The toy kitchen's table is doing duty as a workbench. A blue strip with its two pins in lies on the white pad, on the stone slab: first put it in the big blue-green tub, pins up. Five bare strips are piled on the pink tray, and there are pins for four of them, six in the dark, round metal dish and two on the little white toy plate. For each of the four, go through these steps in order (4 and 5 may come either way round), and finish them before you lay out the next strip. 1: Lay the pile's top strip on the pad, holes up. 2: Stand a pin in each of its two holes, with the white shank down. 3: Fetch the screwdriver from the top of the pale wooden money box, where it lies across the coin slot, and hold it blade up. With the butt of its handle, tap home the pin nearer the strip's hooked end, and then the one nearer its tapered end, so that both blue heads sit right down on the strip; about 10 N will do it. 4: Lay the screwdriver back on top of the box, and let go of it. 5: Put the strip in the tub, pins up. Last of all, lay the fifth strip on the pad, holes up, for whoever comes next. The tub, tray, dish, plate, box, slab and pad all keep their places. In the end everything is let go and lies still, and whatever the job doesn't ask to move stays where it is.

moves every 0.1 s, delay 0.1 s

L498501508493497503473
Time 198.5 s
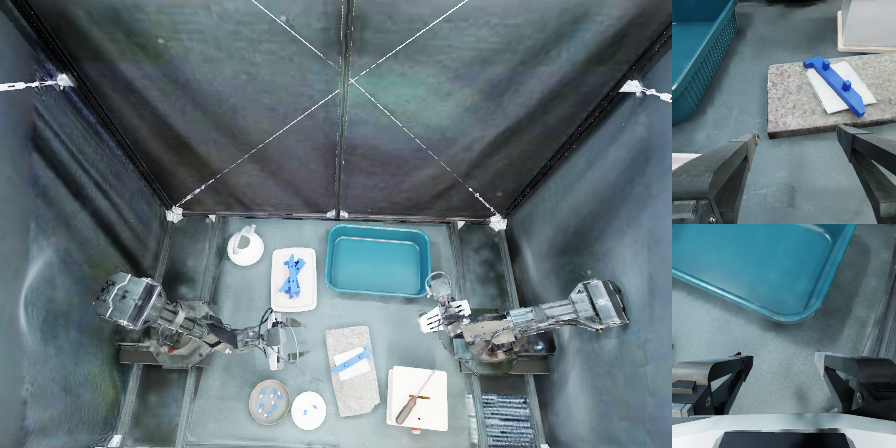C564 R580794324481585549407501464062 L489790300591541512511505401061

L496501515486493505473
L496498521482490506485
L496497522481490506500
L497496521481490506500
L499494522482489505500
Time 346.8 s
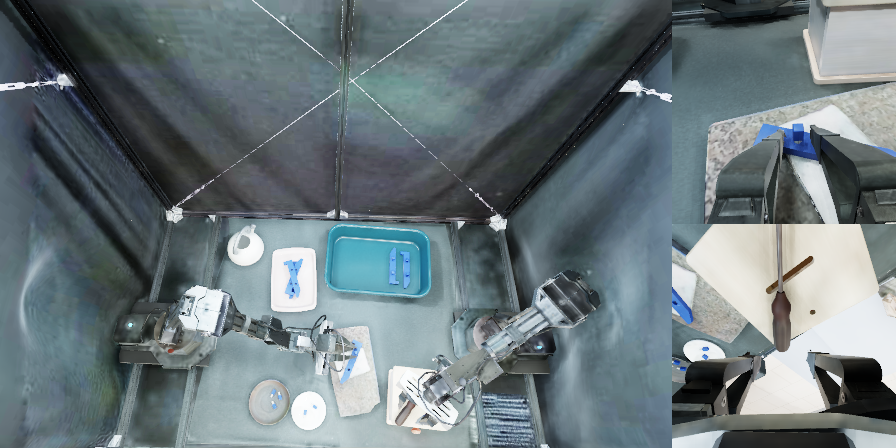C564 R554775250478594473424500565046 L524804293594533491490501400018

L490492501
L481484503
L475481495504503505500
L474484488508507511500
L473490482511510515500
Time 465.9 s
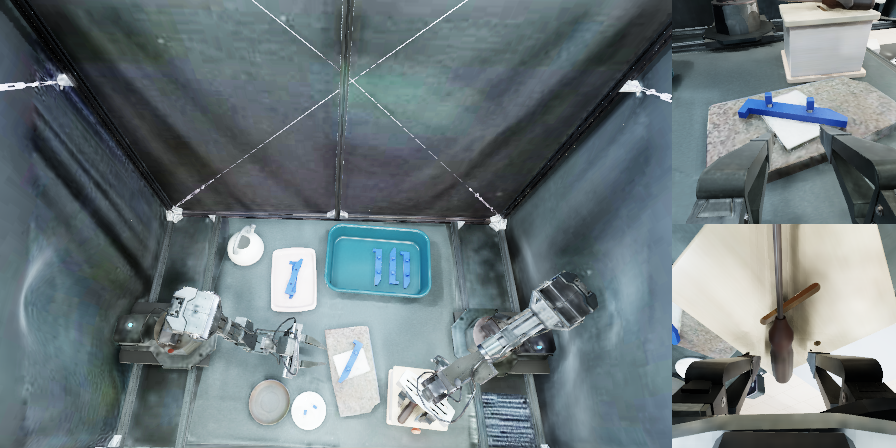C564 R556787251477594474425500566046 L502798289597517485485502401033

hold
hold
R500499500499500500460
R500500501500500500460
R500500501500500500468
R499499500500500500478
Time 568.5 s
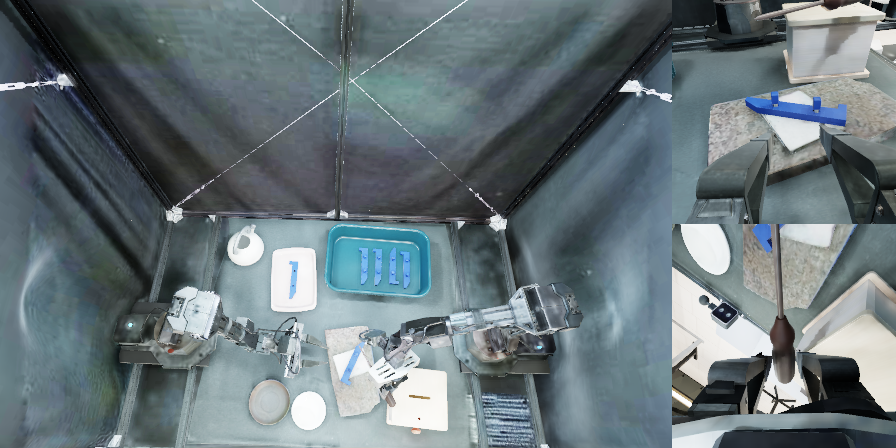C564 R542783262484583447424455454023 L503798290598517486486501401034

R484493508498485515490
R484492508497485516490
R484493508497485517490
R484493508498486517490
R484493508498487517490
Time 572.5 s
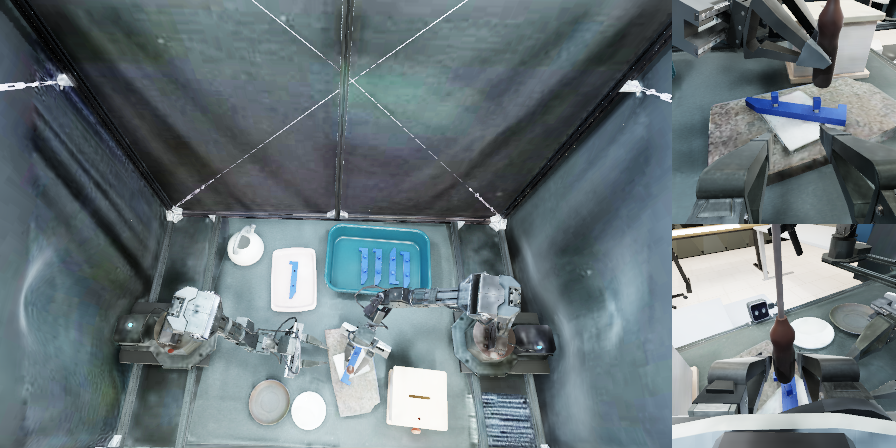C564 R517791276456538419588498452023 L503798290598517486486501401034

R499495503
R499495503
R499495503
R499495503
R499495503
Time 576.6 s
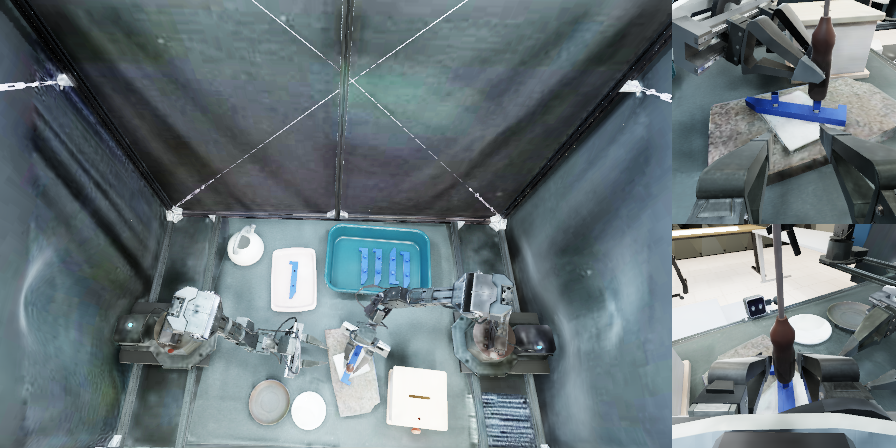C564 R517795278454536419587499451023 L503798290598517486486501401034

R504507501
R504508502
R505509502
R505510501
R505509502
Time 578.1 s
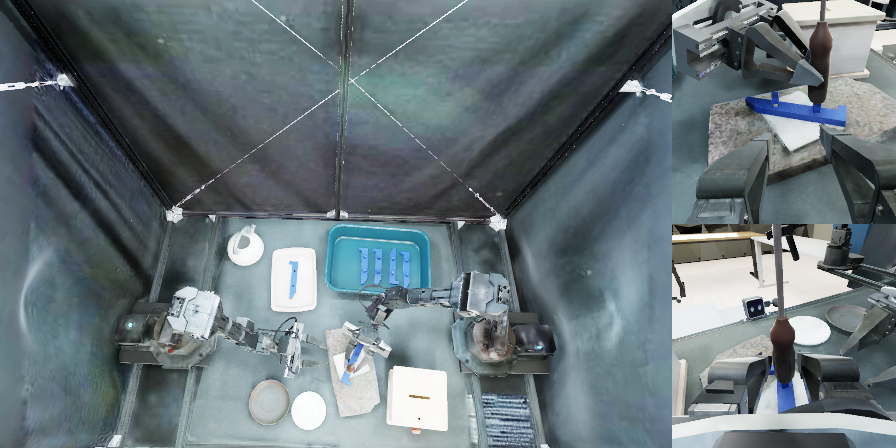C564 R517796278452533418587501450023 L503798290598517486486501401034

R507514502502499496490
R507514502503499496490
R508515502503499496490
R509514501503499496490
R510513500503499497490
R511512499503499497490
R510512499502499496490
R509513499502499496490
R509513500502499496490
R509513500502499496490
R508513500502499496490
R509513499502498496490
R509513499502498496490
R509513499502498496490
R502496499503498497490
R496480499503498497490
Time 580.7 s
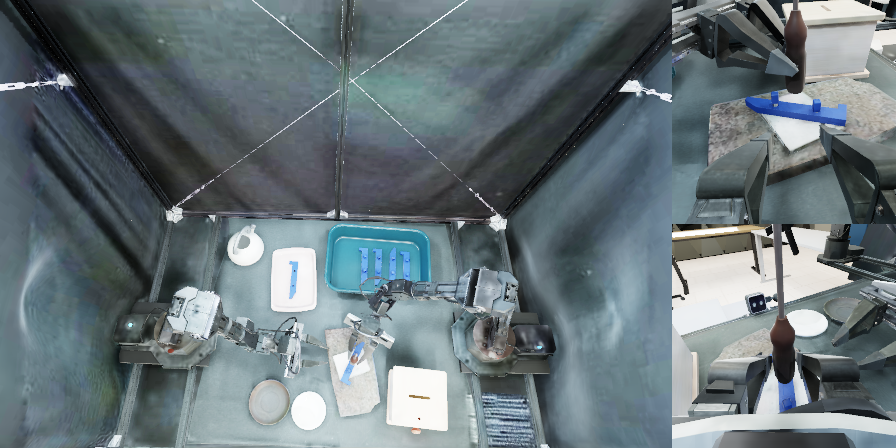C564 R520793284454537419587498450023 L503798290598517486486501401034

R504493505
R503494505
R503494505
R504494505
R504494505
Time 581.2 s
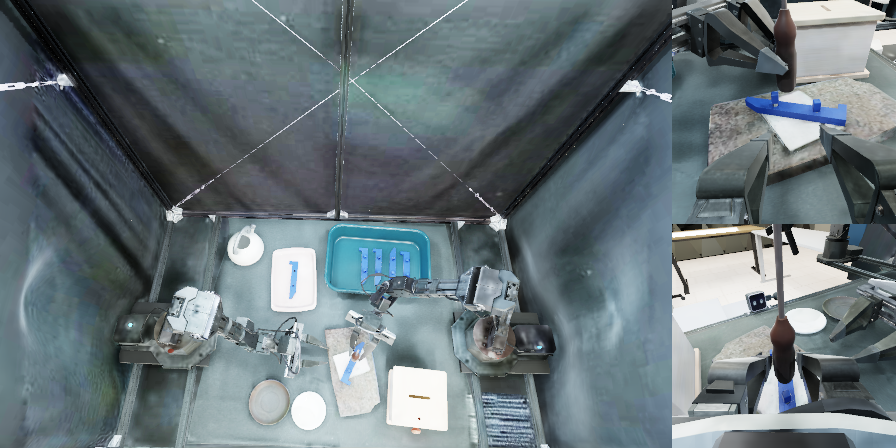C564 R521793286454537419587498450023 L503798290598517486486501401034

R503494505
R503494504
R503495504
R503495504
R504495505
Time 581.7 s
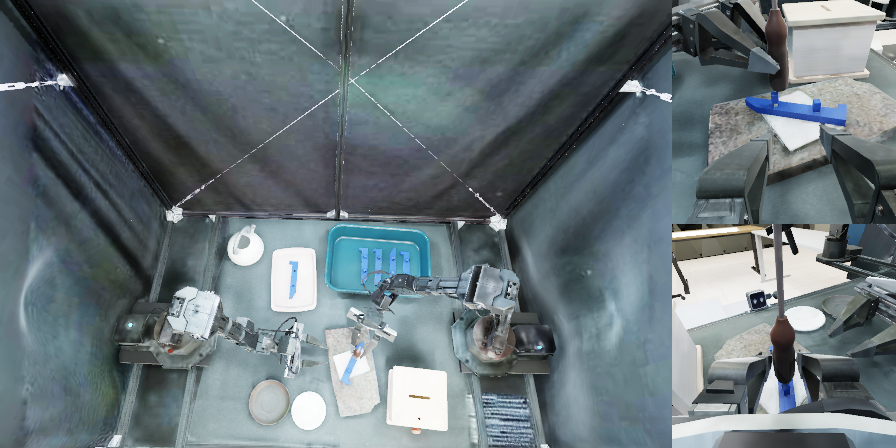C564 R522793288454536419587498450023 L503798290598517486486501401034

R503495504
R502495502
R501494500
R501494500
R501495500
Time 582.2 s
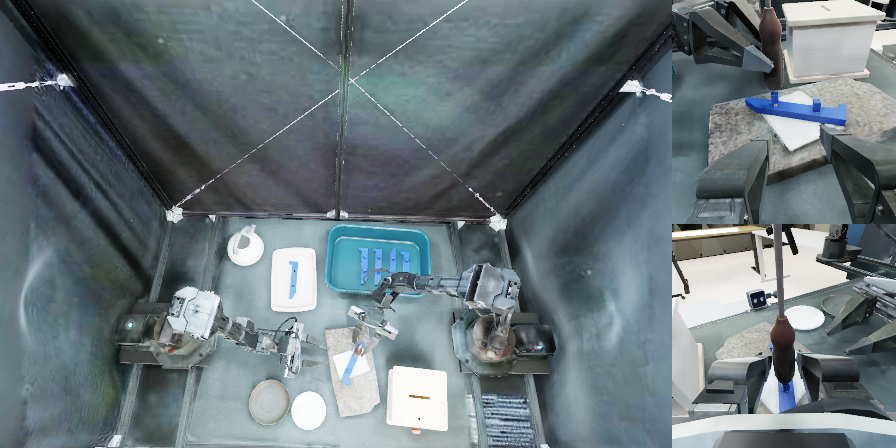C564 R523792289454536419587499451023 L503798290598517486486501401034

R501498500
hold
hold
hold
R500504500
R500507500
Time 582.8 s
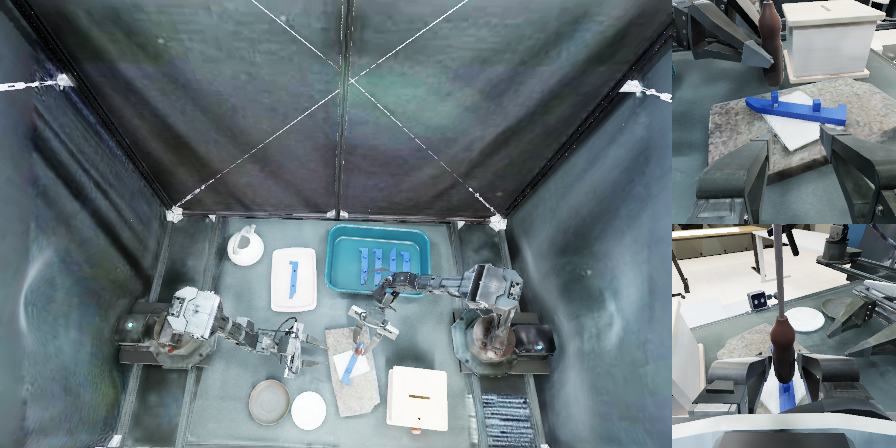C564 R523792289454536419587500451023 L503798290598517486486501401034

R500509500500500498490
R500511500
R500513500
R500512500
R501511500
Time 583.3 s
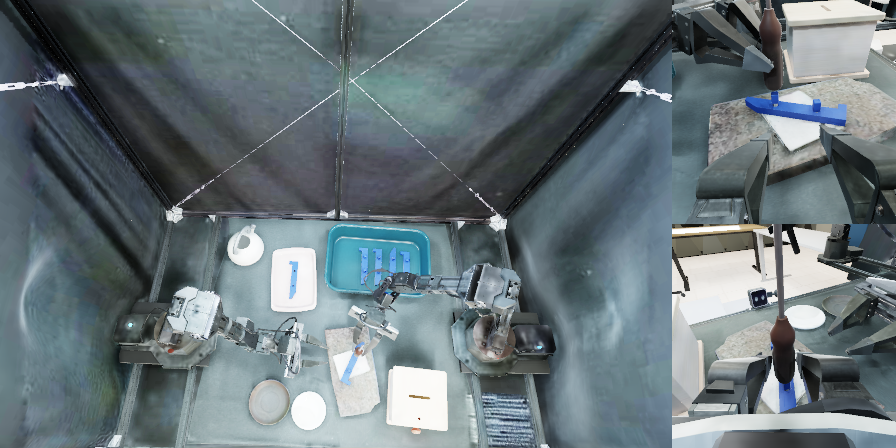C564 R523794289455537419587500451023 L503798290598517486486501401034

R501510500
R502511500
R502511501
R503512501
R503513501
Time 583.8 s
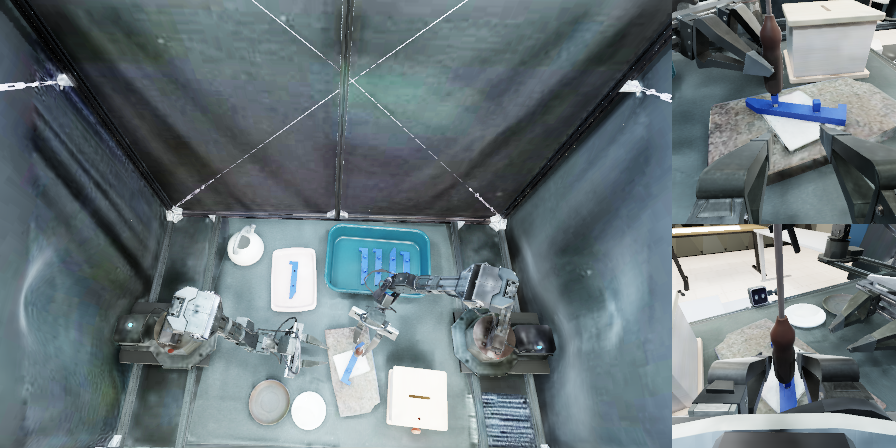C564 R524795289454536419587501451023 L503798290598517486486501401034

R504515501
R505515501
R505516500499500497490
R505516500499500497490
R505517501500500496490
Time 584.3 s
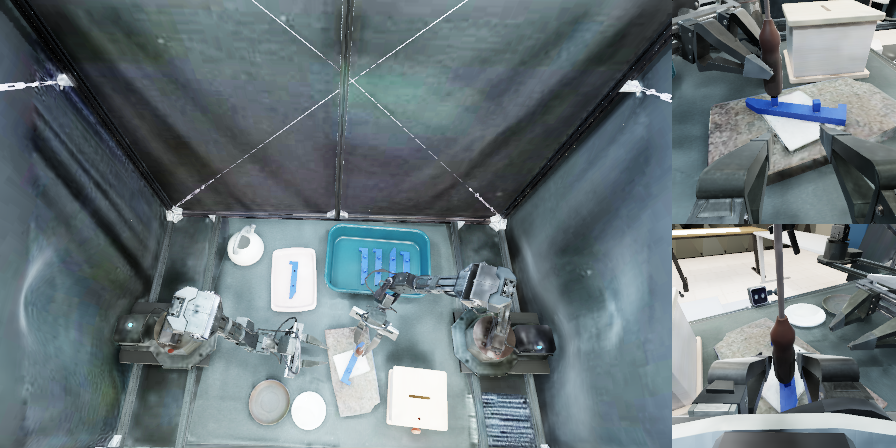C564 R524796289454534418587502451023 L503798290598517486486501401034

R506518501500500496490
R506518501500500496490
R506518501501500495490
R506518501501500495490
R506517501501500495490
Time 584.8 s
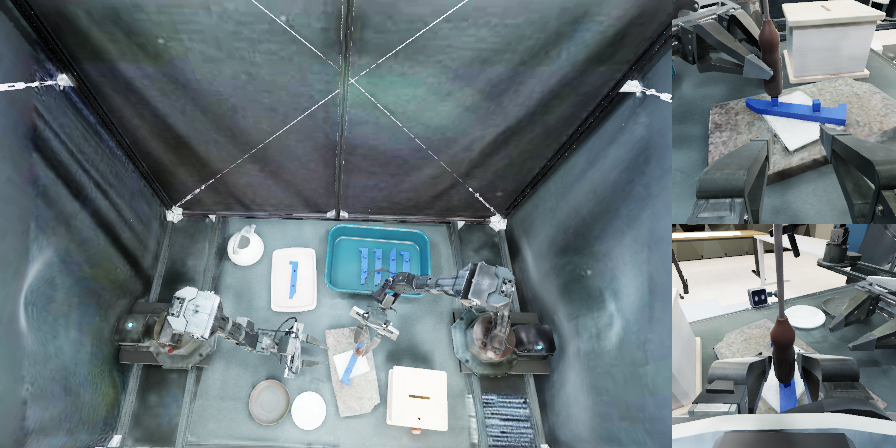C564 R524796289453533418587502451023 L503798290598517486486501401034

R506517501501501495490
R506518501501501495490
R506517500501500495490
R506518500501500495490
R506518500501500495490
R506517500502500495490
R501501500502500495490
R496486499501500495490
R496472498501499496490
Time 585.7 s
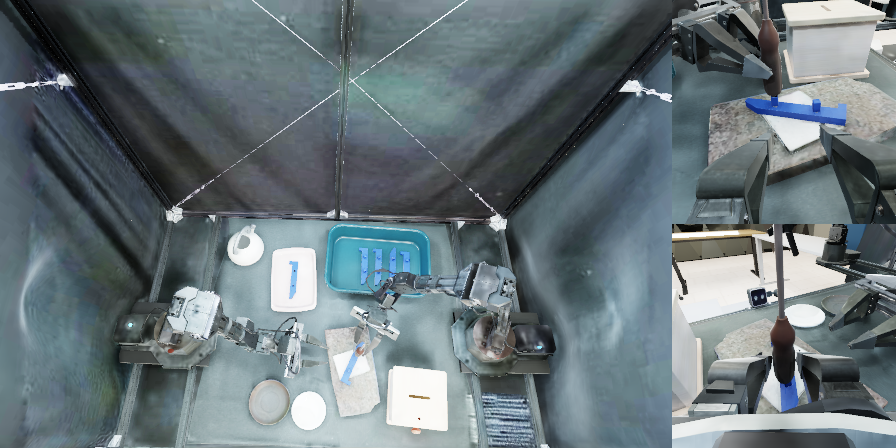C564 R524795290454536419587498450023 L503798290598517486486501401034

R495460498
R496471498
R497486497
R497496497
R497497497
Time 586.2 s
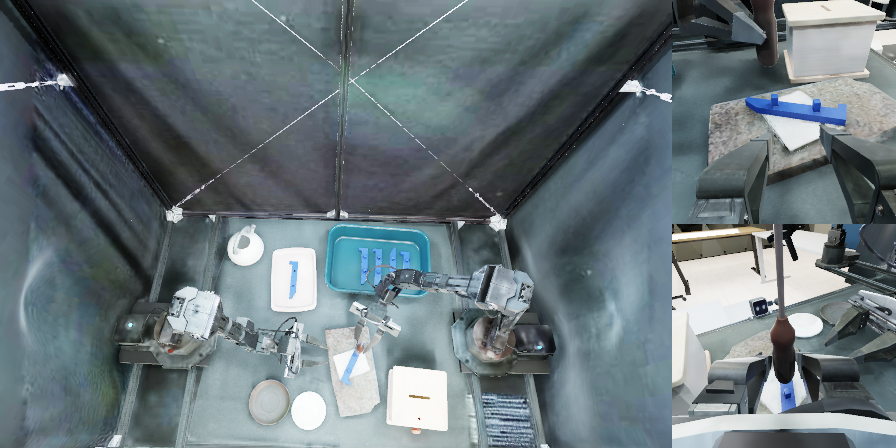C564 R524786290454537419587498450023 L503798290598517486486501401034

R496497497
R497498498
R498498499
hold
hold
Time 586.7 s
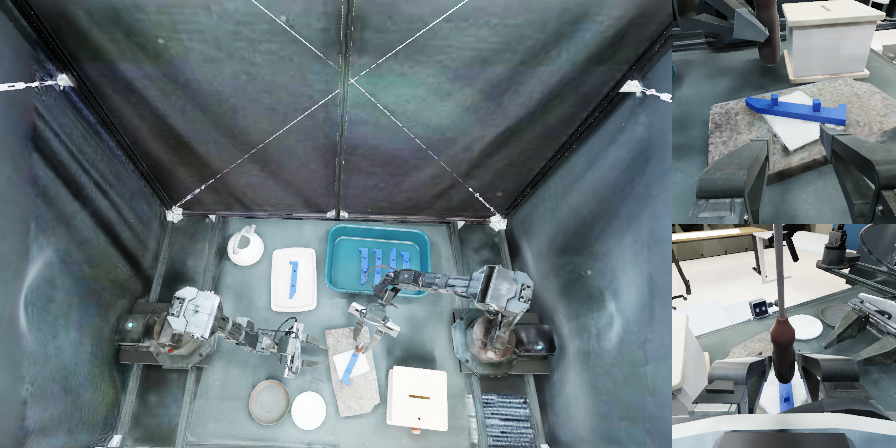C564 R523785290455537419587498451023 L503798290598517486486501401034

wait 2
R503499497498502492490
R505498494496504484490
R506497492497505481490
R506496492497506480490
R506495493498507480490
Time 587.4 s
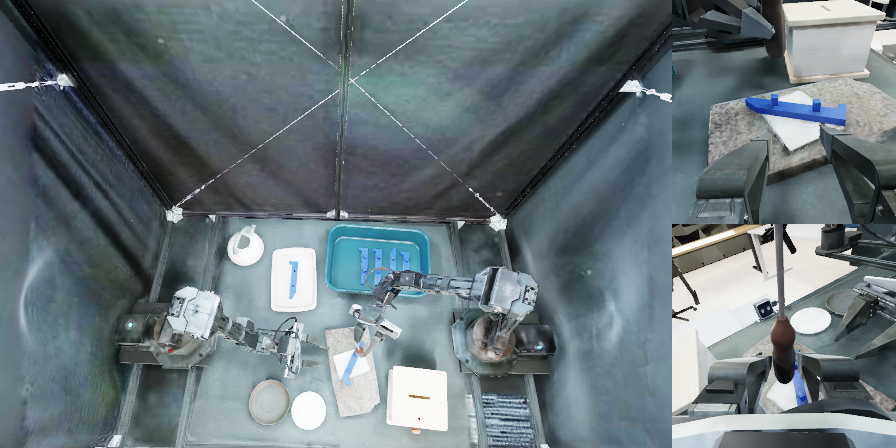C564 R525784287459542419580475446023 L503798290598517486486501401034

R506496493498507480490
R506496493498507481490
R506497493499508481490
R506496493499509481490
R506497493499509481490
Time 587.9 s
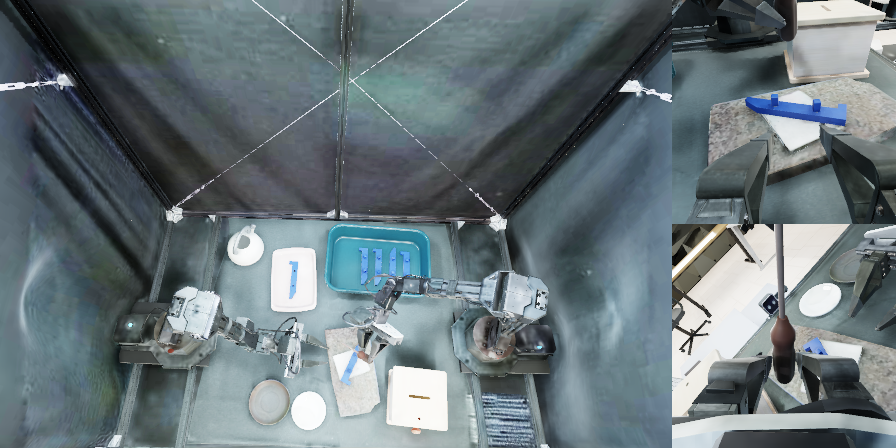C564 R529783283465552422559448438023 L503798290598517486486501401034

R505497493500510482490
R505497493500510482490
R505497493500510483490
R505498494500511483490
R505498495501512483490
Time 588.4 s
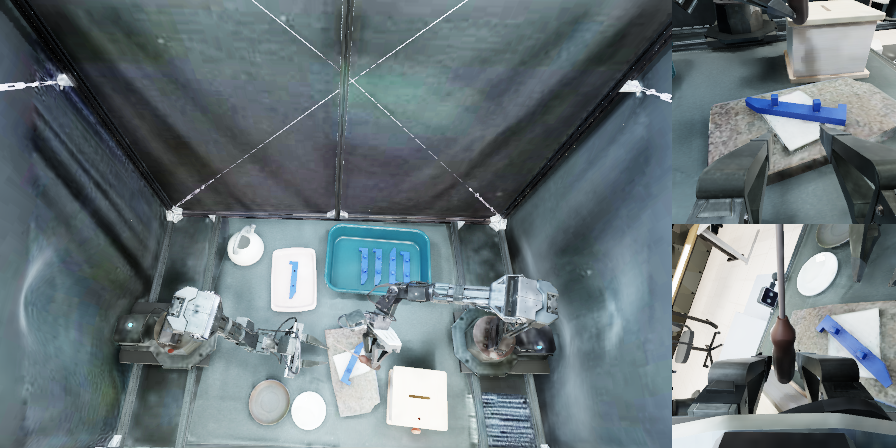C564 R533781280470561426528432432023 L503798290598517486486501401034

R505497494501512483490
R505498493501512484490
R505498493501512484490
R505498492502513484490
R505499493502513485490
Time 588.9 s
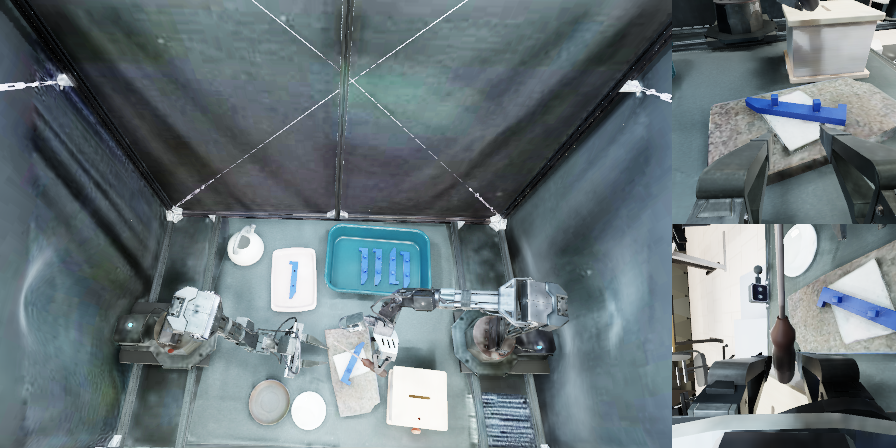C564 R536780276475569432492429430023 L503798290598517486486501401034

R505499493502514486490
R505499493502515486490
R506501493502515485490
R506502493502515485490
R506503493502515486490
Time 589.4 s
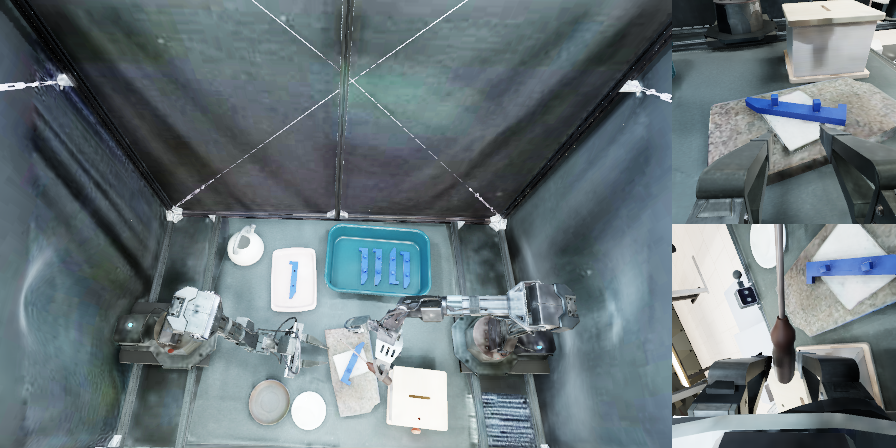C564 R540779272478576439457436436023 L503798290598517486486501401034

R506503493502516487490
R507503493503516487490
R507504493503517487490
R508505493503517487490
R509506493502517488490
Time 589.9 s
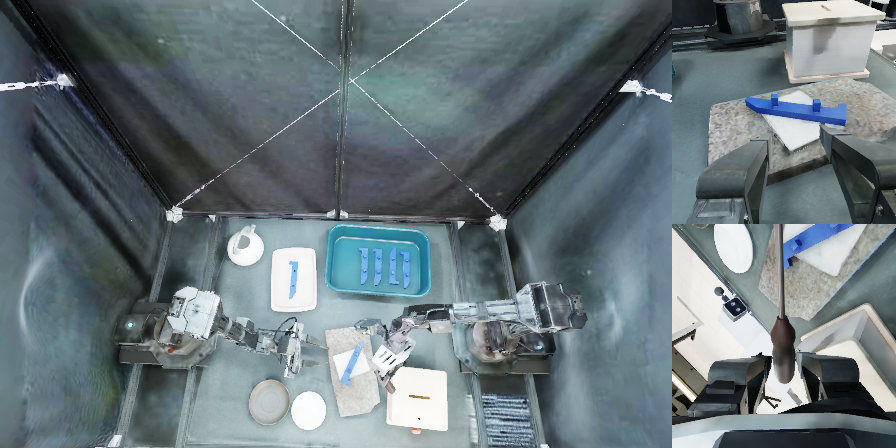C564 R542778268480582447428451451023 L503798290598517486486501401034

R508506494502517488490
R508506494503518488490
R508507494503518489490
R508507494502519490490
R508507493502519490490
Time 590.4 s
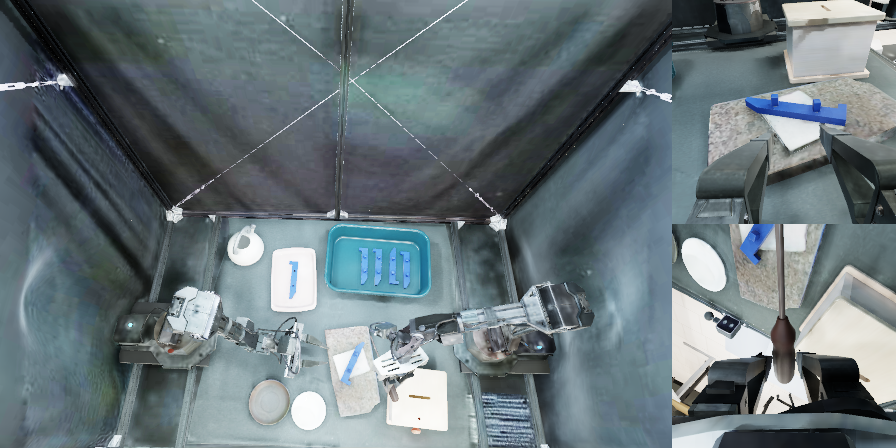C564 R546779264481587454409467476023 L503798290598517486486501401034

R509507492502519490490
R509507492502519490490
R509508492502519491490
R509508492502519492490
R509508493502519492490
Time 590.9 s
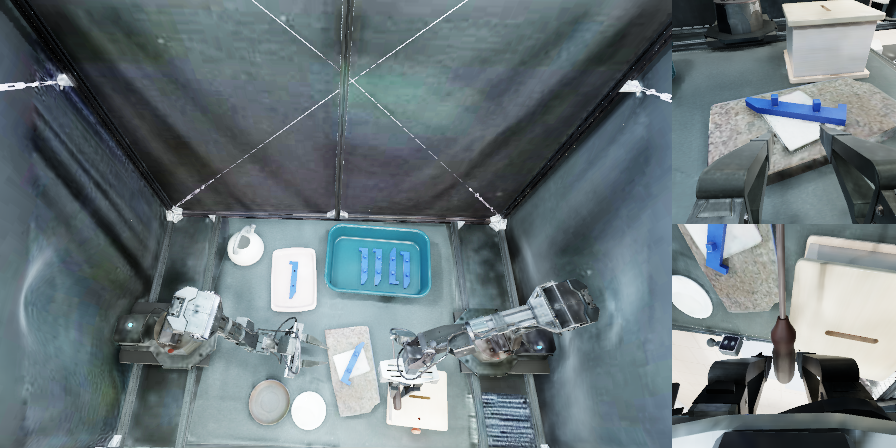C564 R549779259481590461402482508023 L503798290598517486486501401034

R509508493502519493490
R509509493501520493490
R509509492501520493490
R508510493501520494490
R507510494501520494490
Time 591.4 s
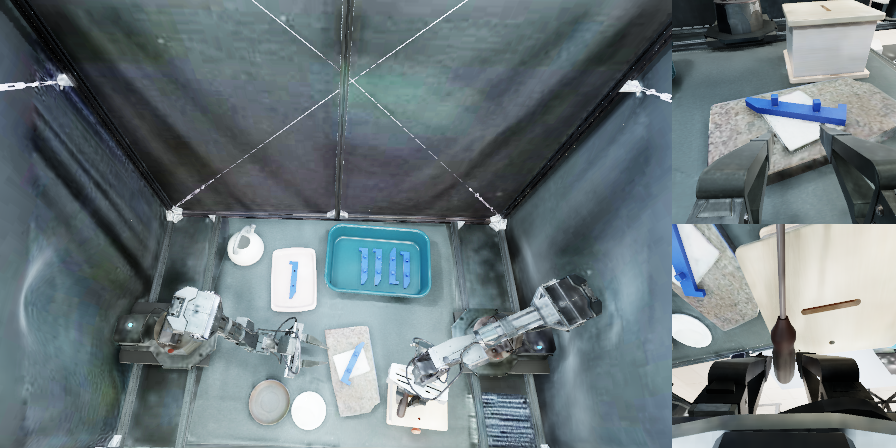C564 R553780255479592467409494541023 L503798290598517486486501401034

R506510495500520495490
R506512496500518495490
R506512496501517496490
R505517497501510498490
R504521498502503499490
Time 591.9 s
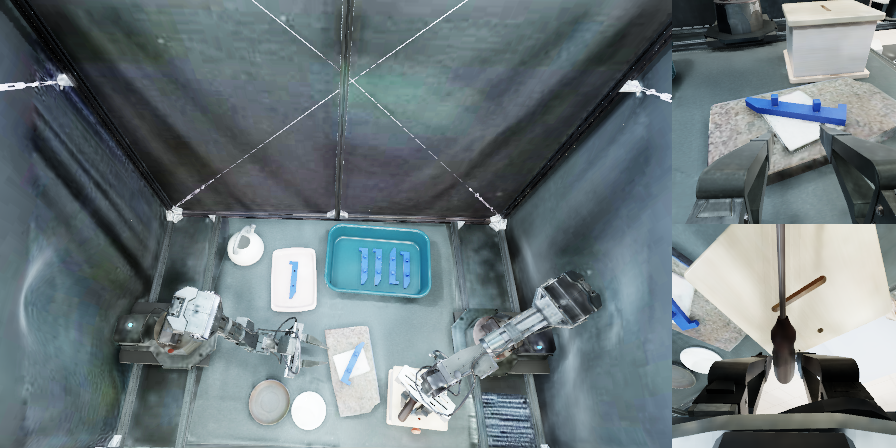C564 R555782252477593472424501565023 L503798290598517486486501401034

R502521500
R501517501
R501513502
R501512502
R501512503
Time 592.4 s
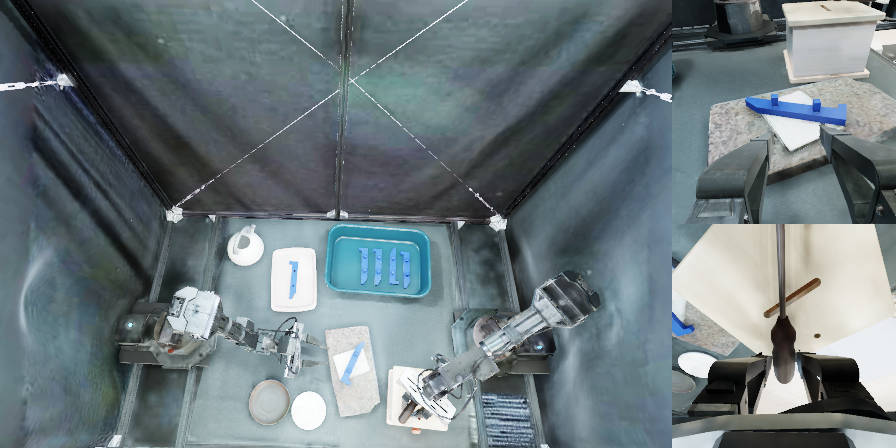C564 R556784251476593472425501566023 L503798290598517486486501401034

R501511503502499499524
R501511503502499499524
R501508502502499499520
R501505501
R500503501
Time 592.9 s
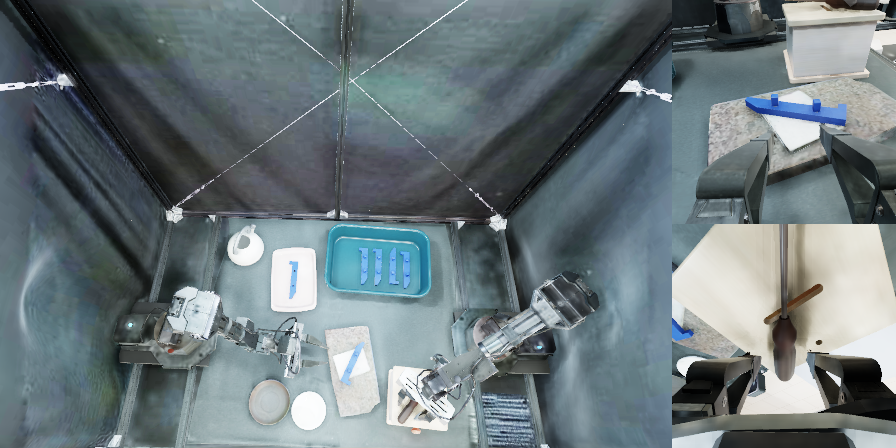C564 R556787252477594473424500565045 L503798290598517486486501401034

hold
hold
R500480500
R500461500
R487446509
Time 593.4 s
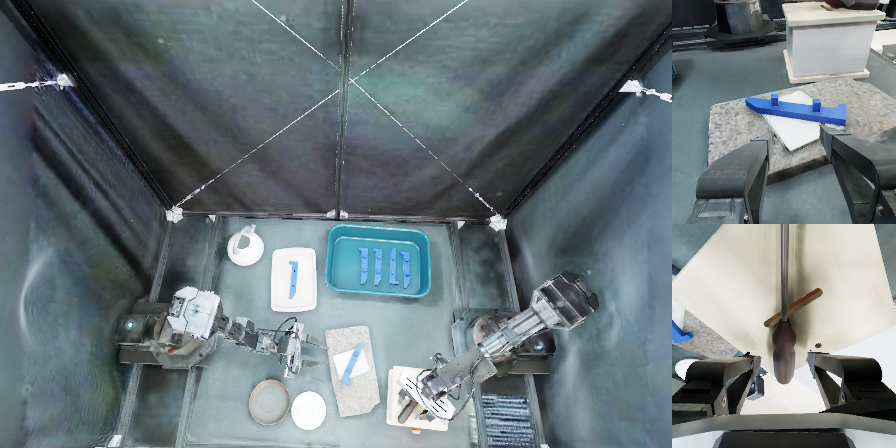C564 R557783252479594474424501564045 L503798290598517486486501401034

R475441519
R477459518498502502500
R487477510498502502500
R494488501
R496490499
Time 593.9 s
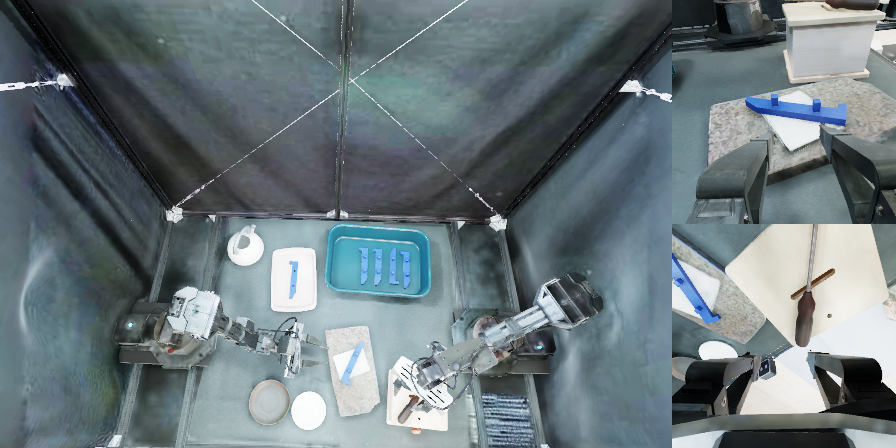C564 R551771257479594474423501564046 L503798290598517486486501401034

R496491500
R495491500
R496493500
R498495501
R499497501
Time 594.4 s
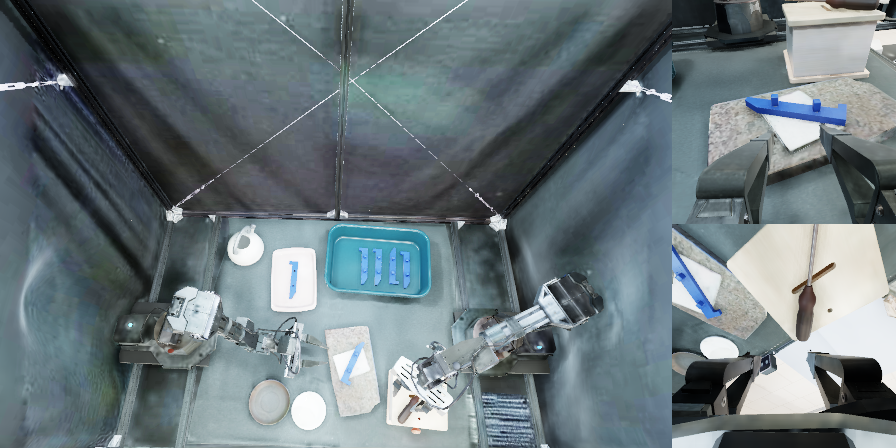C564 R550769257478594473424500565046 L503798290598517486486501401034

hold
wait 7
R496503501501500500500
R484511507505498498500
R469523515510495496500
R455536526514492494500
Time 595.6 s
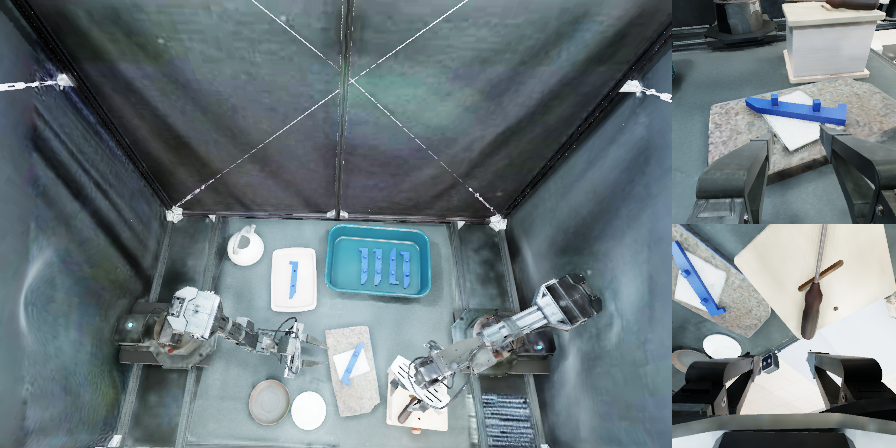C564 R546771258479595477422498562046 L503798290598517486486501401034

R449547536516490492500
R448554543516489490500
R453558547515489488500
R461557547513490488500
R472548541509491490500
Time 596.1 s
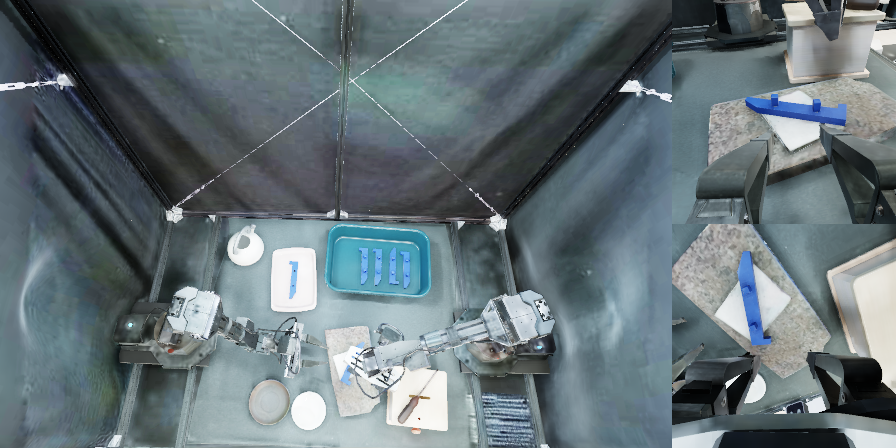C564 R525794276496600496412498547046 L503798290598517486486501401034

R483532528506494493500
R492516514503497496500
R498506504
hold
hold
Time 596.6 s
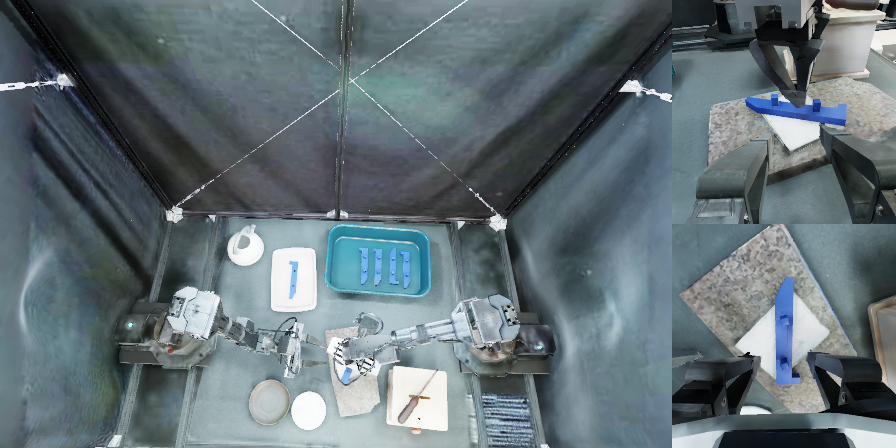C564 R520802283502600501410502543046 L503798290598517486486501401034

hold
R501503501501500500495
R500505501501500500495
R501507501
R502508500
R502508500
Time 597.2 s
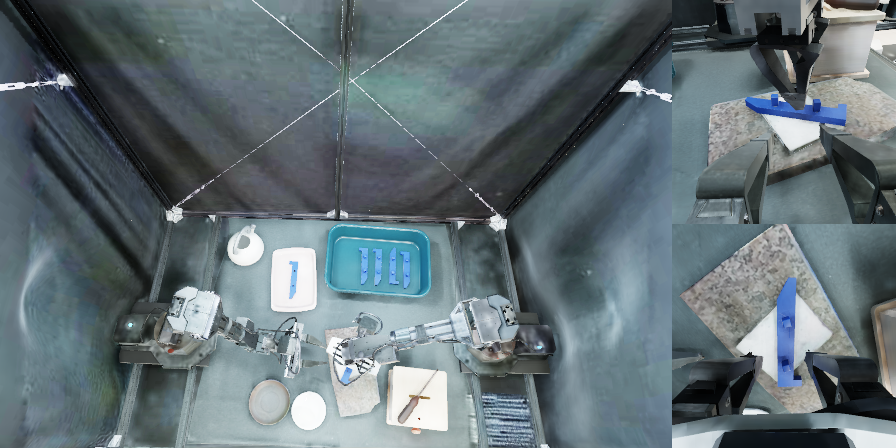C564 R520803283501600501409501542042 L503798290598517486486501401034

R503509500
R504509500
R505510501
R506510501
R506509500
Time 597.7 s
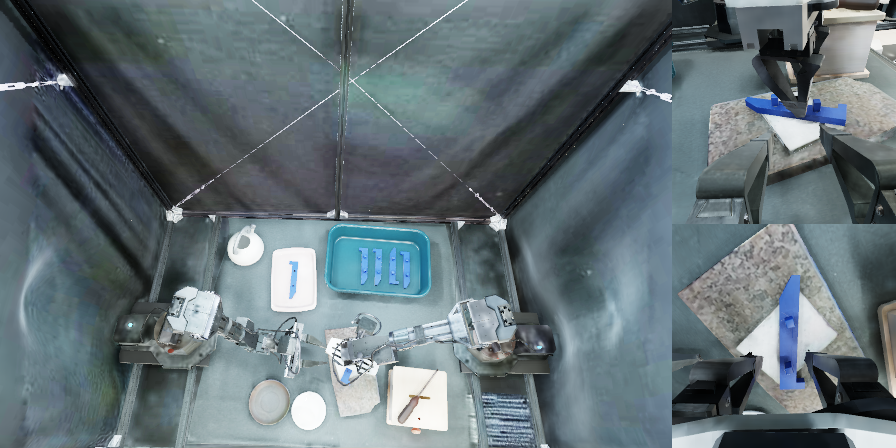C564 R519805283501600501409500542041 L503798290598517486486501401034

R505509500
R505510500
R506510501
R505509500
R505508500
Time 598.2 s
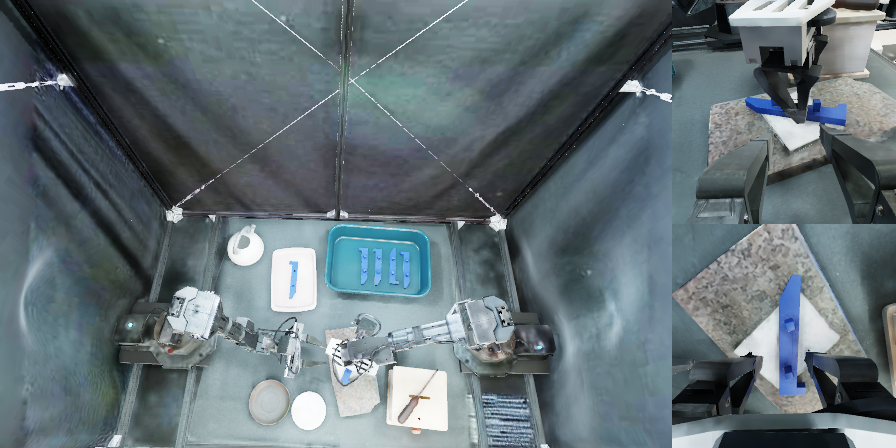C564 R519807283501600501409500542041 L503798290598517486486501401034

R505506501
R506505500
R506505501
R506505501
R504503500
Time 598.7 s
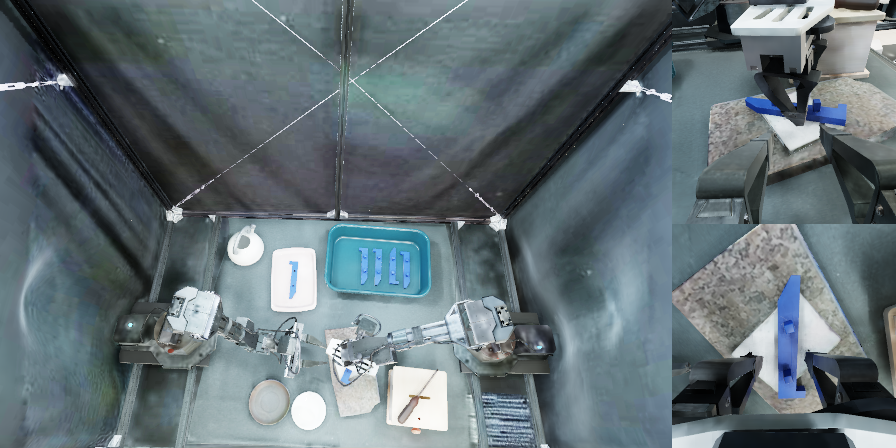C564 R520809284502600501409501542041 L503798290598517486486501401034

R502502500
hold
hold
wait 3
R500499499500500501460
R501500499500500500460
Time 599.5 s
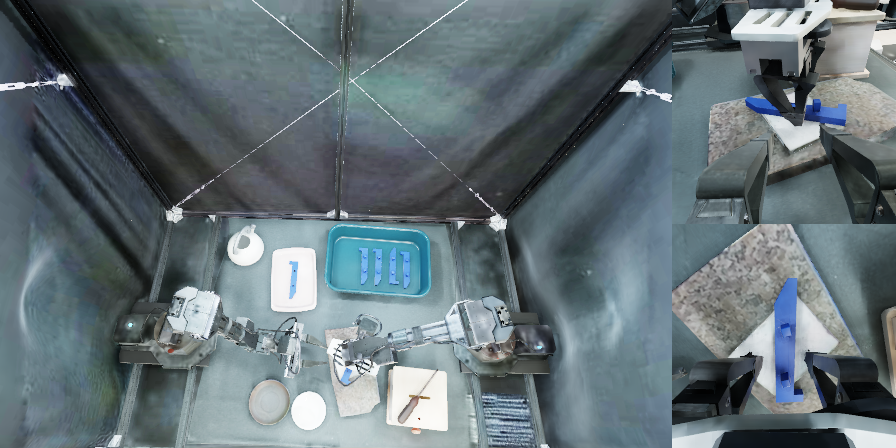C564 R520809284502600502409501542027 L503798290598517486486501401034

R501500499500499500474
R500499499500499500482
R500499499500499501482
R500499499500499500482
R500491499
R500484499
R499477499
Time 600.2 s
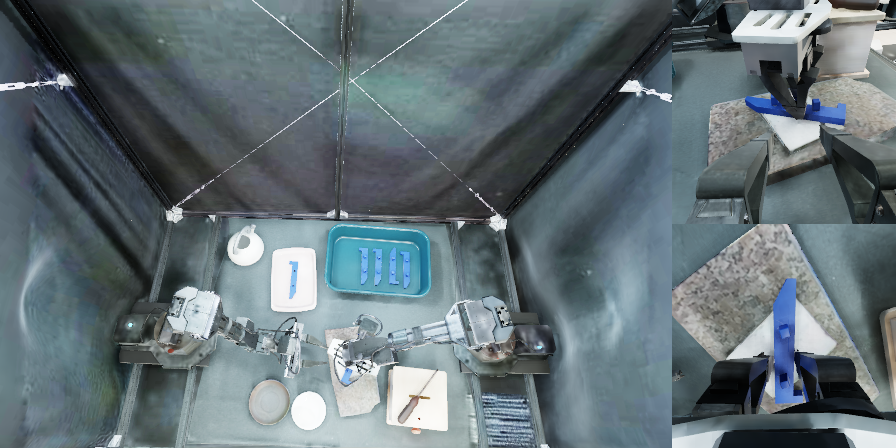C564 R522809284504600502409503542019 L503798290598517486486501401034

R495471499
R494459513499500503490
R494448527499500503490
R494442539499501503490
R494441545500502504490
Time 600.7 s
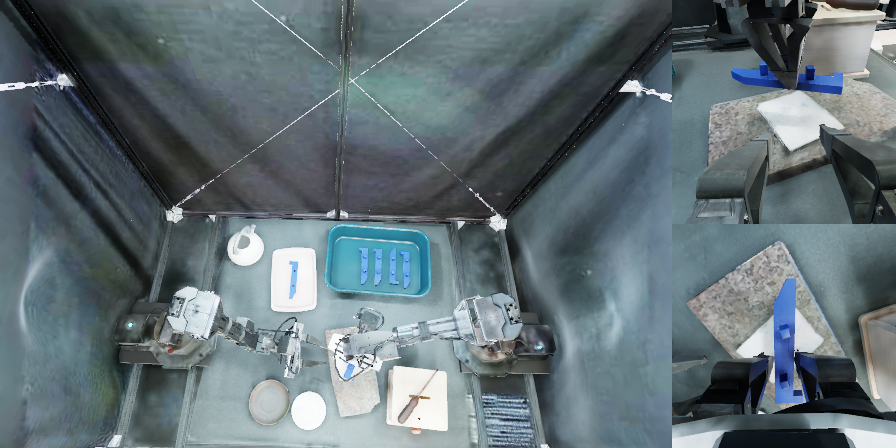C564 R522795290505600502409504540019 L503798290598517486486501401034

R495458530500502504490
R495475514500501503490
R495487504
R495490503
R496492503
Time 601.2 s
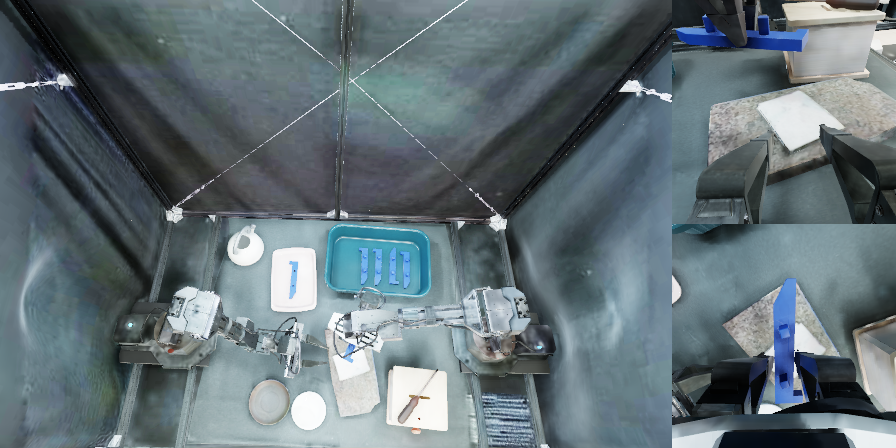C564 R521786297504600502409503542019 L503798290598517486486501401034

R495492503
R496493503
R498495503
R499497502
R500499502
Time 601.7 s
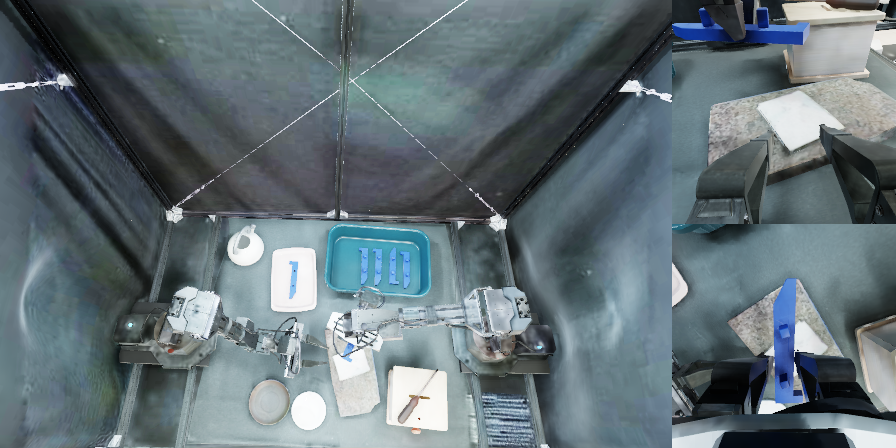C564 R520784297502600502409501542019 L503798290598517486486501401034

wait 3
R499500503
R496501512500498500490
R492502525500496500490
R489505539500495500490
R488510551500493498490
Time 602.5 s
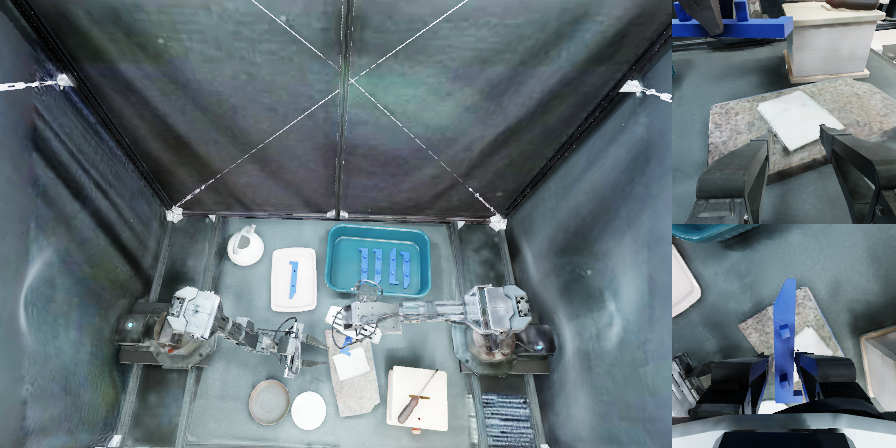C564 R518783304500600502407499537019 L503798290598517486486501401034

R488512561500492498490
R491513569499491498490
R495514574499491498490
R500515577499491498490
R505515575500491498490
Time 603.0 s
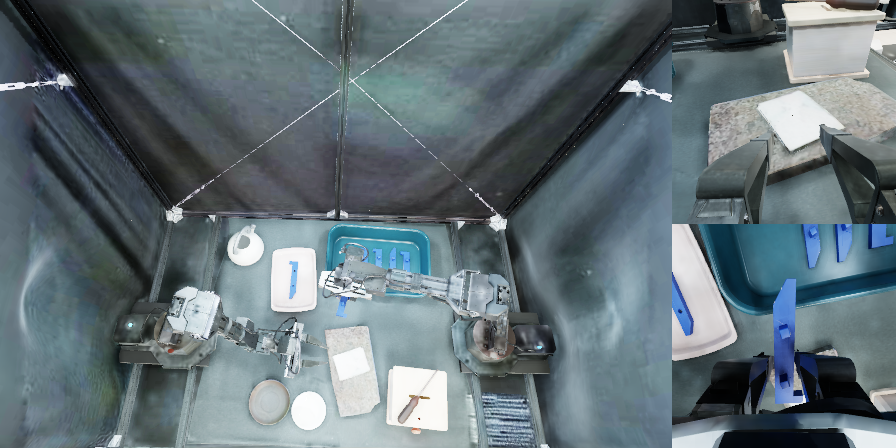C564 R514786335501600502402500521019 L503798290598517486486501401034

R509514571500491499490
R511513564499492499490
R512512555499493499490
R511511542499495499490
R507509525499497499490
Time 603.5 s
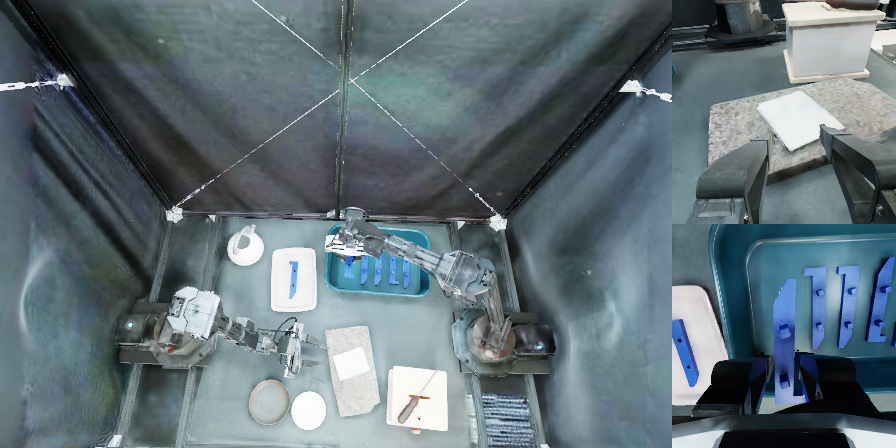C564 R519789363501600502400501508019 L503798290598517486486501401034

R502507510
R499506501
R498506499
R498506499
R499504499
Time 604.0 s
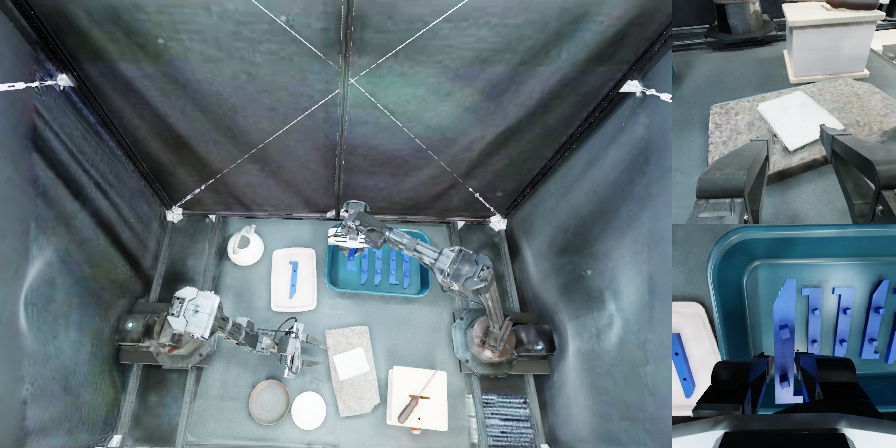C564 R520790366501600501400501507019 L503798290598517486486501401034

R499502499
hold
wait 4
R500507500
R500512500
R501517499
